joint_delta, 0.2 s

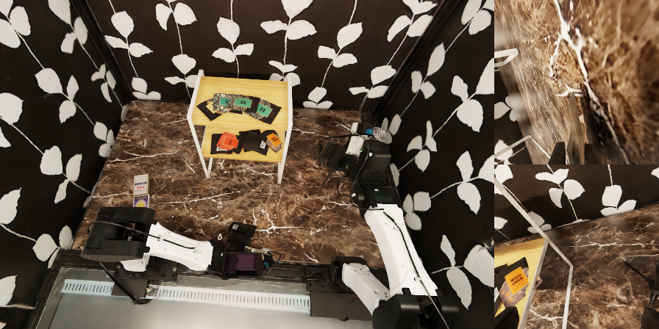R joints 1 58 46 -14 -12 18, 348 -259 258, 88 23 -42, 6 -93 -37, 94. L joints -90 95 40 -14 -46 30, 121 0 50, 71 -26 -65, -61 24 -76, 12. Camera -117 -13 890, 52 2 -85, 6 -100 1

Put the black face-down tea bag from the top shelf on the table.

L488499483507491487523
